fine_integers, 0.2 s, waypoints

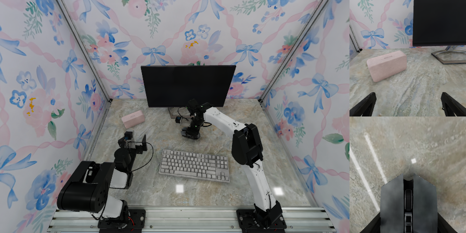R 428 -18 38, 8 23 -97, 94 -34 0, 61. L 358 282 114, 99 -7 -13, -7 -100 1, 93. Camera -53 74 795, 63 0 -78, 0 -100 0
42795,-1834,3766,-24405,-17161,-3004,6112,35783,28224,11364,23246,-757,20303,9260

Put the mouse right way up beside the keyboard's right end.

41221,-6854,7275,-25674,-15399,-3092,2095,35784,28224,11368,23244,-757,20304,9260
